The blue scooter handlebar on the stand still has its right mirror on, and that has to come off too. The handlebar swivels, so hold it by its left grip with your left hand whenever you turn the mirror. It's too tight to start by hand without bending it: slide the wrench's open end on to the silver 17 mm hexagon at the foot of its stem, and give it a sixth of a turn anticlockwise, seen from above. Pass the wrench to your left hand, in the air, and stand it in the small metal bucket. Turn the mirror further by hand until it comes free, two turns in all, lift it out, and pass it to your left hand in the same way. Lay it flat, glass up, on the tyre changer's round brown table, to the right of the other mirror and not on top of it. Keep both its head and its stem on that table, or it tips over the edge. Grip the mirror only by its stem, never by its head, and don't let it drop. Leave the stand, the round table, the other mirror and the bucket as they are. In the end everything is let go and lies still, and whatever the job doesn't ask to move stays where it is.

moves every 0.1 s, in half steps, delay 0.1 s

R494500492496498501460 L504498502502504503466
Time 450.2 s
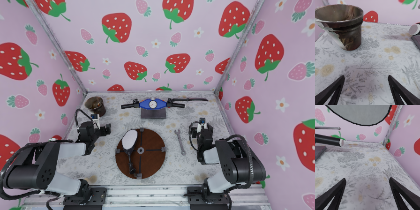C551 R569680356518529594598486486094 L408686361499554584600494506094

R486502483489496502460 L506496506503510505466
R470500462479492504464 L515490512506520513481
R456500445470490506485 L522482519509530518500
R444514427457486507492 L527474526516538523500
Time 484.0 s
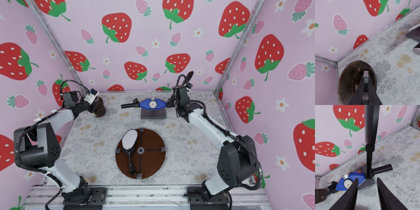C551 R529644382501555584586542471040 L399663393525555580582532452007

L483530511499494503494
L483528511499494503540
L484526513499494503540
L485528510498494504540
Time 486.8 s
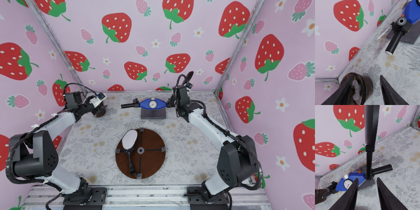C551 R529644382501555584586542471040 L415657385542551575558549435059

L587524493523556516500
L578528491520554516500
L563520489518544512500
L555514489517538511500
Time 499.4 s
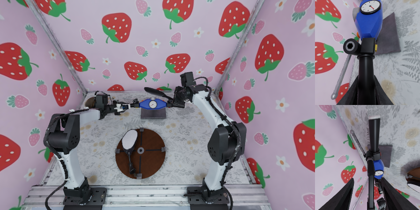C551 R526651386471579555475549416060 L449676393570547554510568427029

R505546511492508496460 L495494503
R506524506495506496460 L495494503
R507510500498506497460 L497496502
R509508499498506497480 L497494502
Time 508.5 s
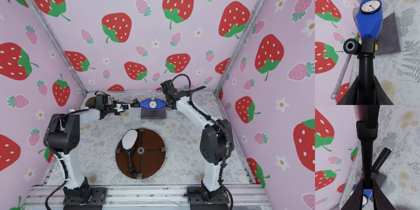C551 R527654386519571568540558429018 L449676393570547554510568427029

R497502509513456469490 L497496502
R497502509513452465490 L497496502
R495502511513448462490 L497496502
R495502511513446462490 L495496503
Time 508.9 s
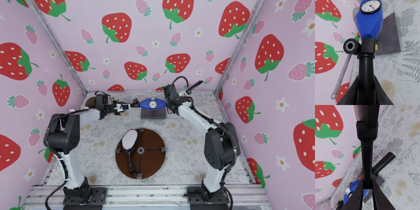C551 R527654386515564576559556441018 L449676393570547554510568427029

R495502511512444463490 L497496502
R496502512512444463490 L497496502
R495502511513444462490 L497496502
R495502511514444464490 L497496502
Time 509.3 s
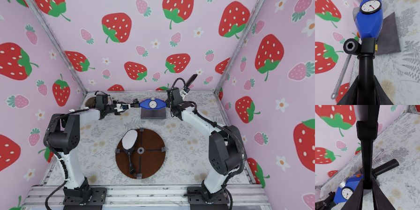C551 R527654386505557582581547463018 L449676393570547554510568427029

R494502509514444464490 L497496502
R494502509514444464490 L497496502
R494504509516444463490 L497496502
R494504509516444463490 L497496502
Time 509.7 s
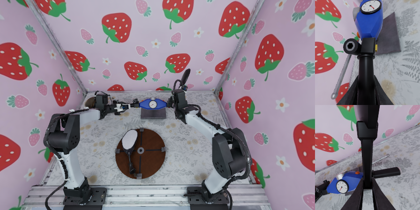C551 R527654387493552585593535487018 L449676393570547554510568427029

R493504507516444463490 L497496502
R493504507516444463490 L497496502
R493504507517444464490 L497496502
R493504507519444463490 L497496502
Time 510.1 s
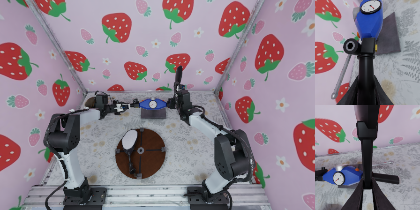C551 R527653387480549585597520512018 L449676393570547554510568427029

R492504506519444463490 L497496502
R492504506520446465490 L498496501
R493504504520446465490 L498496501
R493506504520446465490 L497496502
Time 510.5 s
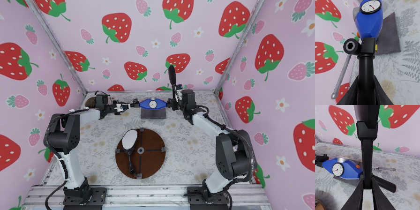C551 R526653387467548581593503536018 L449676393570547554510568427029

R493506504518446466490 L497496502
R492504506518446466490 L497496502
R492504506517446464490 L497496502
R492504506517446464490 L497496502
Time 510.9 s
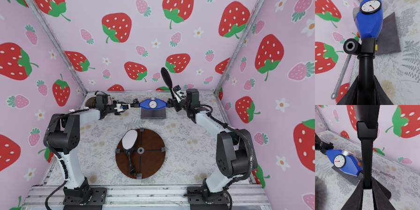C551 R526653386455548575581487557018 L449676393570547554510568427029

R492504506517446464490 L497496502
R493504504514460474490 L497496502
R493504504511474483490 L497496502
R494504506508484490490 L497496502
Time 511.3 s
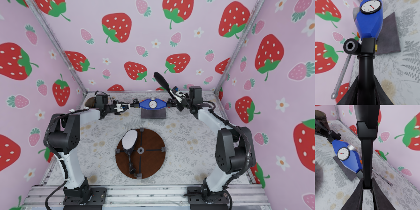C551 R526653386447551568566474570018 L449676393570547554510568427029

R496504508504490495490 L497496502
R496504508503494498490 L497496502
R496504508 L497496502
R496504508 L497496502
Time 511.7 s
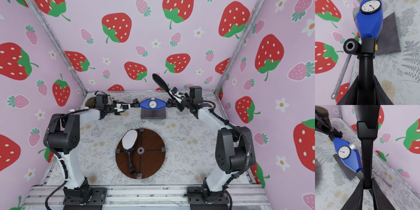C551 R526653386447551568564472571018 L449676393570547554510568427029

R496504508 L497496502
R497504507506482491490 L497496502
R496504508509468482490 L497496502
R496504508512456475490 L497496502
R496504505514452471490 L497496502
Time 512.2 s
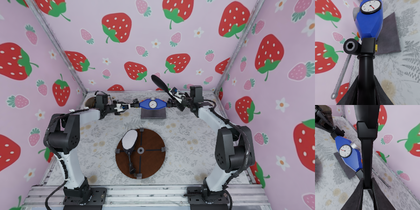C551 R526653386443553563555467577018 L449676393570547554510568427029

R495506503517450467490 L497496502
R495506503518448466490 L497496502
R495506503515462476490 L497496502
R495506503512474485490 L497496502
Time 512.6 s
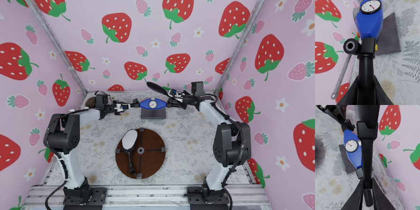C551 R526653386438558553532457584018 L449676393570547554511568427029

R503484491502498492540 L498496501
R512462478494518494540 L497496502
R517440464485532496534 L497496502
R520412451483540497505 L497496502
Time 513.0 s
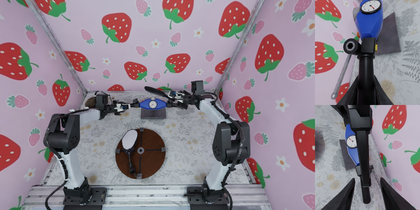C551 R529654385445563554533456584058 L449676393570547554511568427029

R509416456466558528500 L498496501
R501438468446578560500 L498496501
R499470481428596584500 L497496502
R497486485419604598500 L497496502
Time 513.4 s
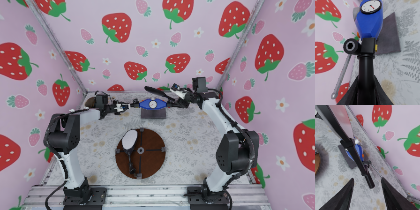C551 R531646381453566559564480574059 L449676393570547554511568427029

R492484488417608603500 L497496502
R491480489420608607500 L497496502
R489478491419610609500 L497496502
R487476492419610609500 L497496502
